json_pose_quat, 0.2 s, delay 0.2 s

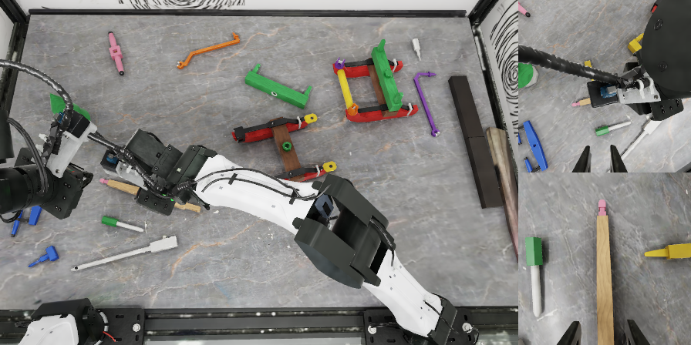R 264 204 51, 15 47 -87, 95 -31 -1, 36. L 234 276 215, 46 -27 -85, -52 -85 -1, 15. Camera -7 5 853, 36 -2 -93, -1 -100 2
{"right": {"position": [0.264, 0.204, 0.051], "rotation": [0.153, -0.783, -0.566, -0.206], "gripper": 0.036}, "left": {"position": [0.234, 0.276, 0.215], "rotation": [0.069, 0.925, -0.263, 0.266], "gripper": 0.015}}

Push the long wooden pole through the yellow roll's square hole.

{"right": {"position": [0.269, 0.219, 0.017], "rotation": [0.152, -0.783, -0.567, -0.207], "gripper": 0.037}, "left": {"position": [0.235, 0.276, 0.215], "rotation": [0.070, 0.925, -0.263, 0.265]}}
